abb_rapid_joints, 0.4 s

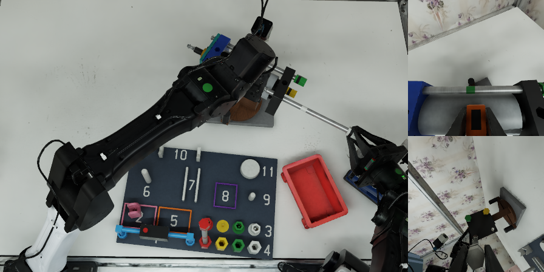R joints -35 50 24 -6 -54 84, 275 -333 185, 88 38 -29, -38 21 -90, 18. L joints -49 128 123 -40 -15 -15, 419 -124 205, 65 -35 -68, -48 -88 1, 20. Camera -23 -23 990, 34 0 -94, 1 -100 1
T_ROB_R: MoveAbsJ [-34.7,49.8,24.1,-5.8,-54.3,84.0], vmax, fine, tool0;
T_ROB_R: g_MoveTo 18.3;
T_ROB_L: MoveAbsJ [-49.4,128.3,123.0,-40.2,-14.9,-15.3], vmax, fine, tool0;
T_ROB_L: g_MoveTo 19.5;

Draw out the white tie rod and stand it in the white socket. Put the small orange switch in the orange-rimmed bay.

T_ROB_R: MoveAbsJ [-36.7,52.1,28.1,-12.9,-55.3,81.2], vmax, fine, tool0;
T_ROB_R: g_MoveTo 0.5;
T_ROB_L: g_MoveTo 0.0;
